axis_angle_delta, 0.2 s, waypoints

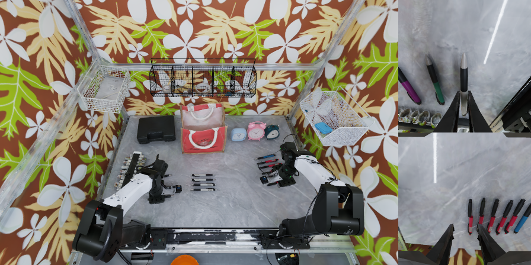R 241 -327 71, 1 0 -100, 98 22 1, 43. L 176 256 38, 1 1 -100, -99 -14 -1, 10. Camera -105 63 901, 62 0 -78, 0 -100 0

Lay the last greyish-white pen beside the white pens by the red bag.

right position: -2.3 0.2 2.7; rotation: 0.04 1.00 -0.01 1.1; gripper: 5.0
left position: -0.1 -2.4 3.6; rotation: -0.04 0.53 -0.85 1.7; gripper: 0.0
